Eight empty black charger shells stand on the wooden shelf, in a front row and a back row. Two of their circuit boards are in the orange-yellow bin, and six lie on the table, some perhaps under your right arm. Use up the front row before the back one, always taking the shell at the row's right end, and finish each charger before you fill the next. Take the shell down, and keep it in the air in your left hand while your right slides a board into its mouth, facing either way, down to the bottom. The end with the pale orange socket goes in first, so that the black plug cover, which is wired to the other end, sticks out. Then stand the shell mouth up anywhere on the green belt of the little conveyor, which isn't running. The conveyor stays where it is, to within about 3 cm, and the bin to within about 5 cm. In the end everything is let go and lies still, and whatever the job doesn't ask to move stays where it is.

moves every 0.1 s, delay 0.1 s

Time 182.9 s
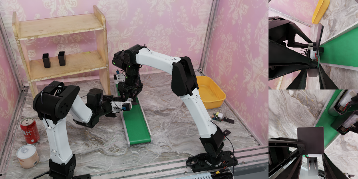C535 R497683484488599494576513564059 L488684486560524576513591461028

R497500500
R498500500
R498500500
R498500500
R500499499501500502500
R501498498502500503500
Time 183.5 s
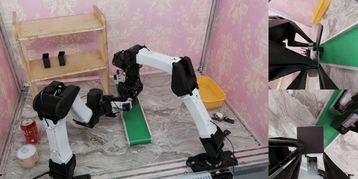C535 R497685483488599494576513564055 L488685486560525576513591460028

R503495497503500505500
R502487498505501507500 L501497500
R503481498506501508500 L501497500
R504479498506501508500
